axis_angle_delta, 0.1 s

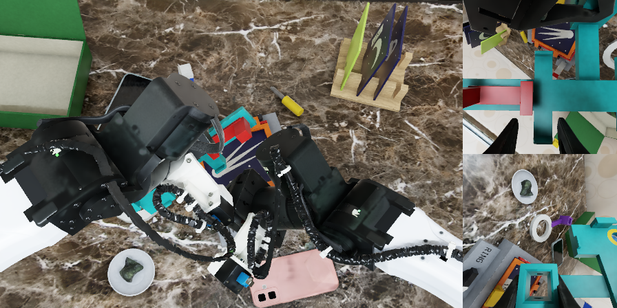R 202 1 171, 16 69 -71, 34 63 70, 34. L 275 44 282, 61 -26 -75, -35 76 -54, 42. Camera -3 7 850, 40 -3 -92, 0 -100 4

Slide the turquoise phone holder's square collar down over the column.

right position: -0.1 0.0 -0.1; rotation: -0.21 0.88 -0.42 0.4; gripper: 0.0
left position: -0.1 0.1 -0.6; rotation: 0.70 0.62 -0.36 1.3; gripper: 0.0
